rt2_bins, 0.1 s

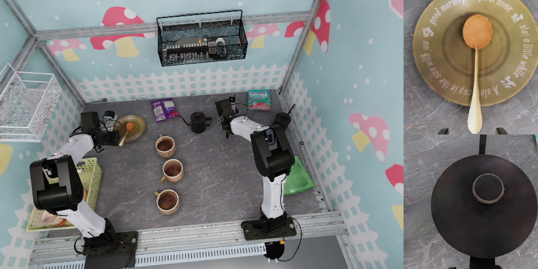R 490 -214 77, 63 -16 -76, -26 -96 -2, 28. L 439 321 94, 56 -12 -82, -24 -97 -1, 35. Camera -137 -48 933, 55 -3 -84, -8 -100 -2

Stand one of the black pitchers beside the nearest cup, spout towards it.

0 127 128 127 128 128 128 183 128 128 128 128 128 128 157
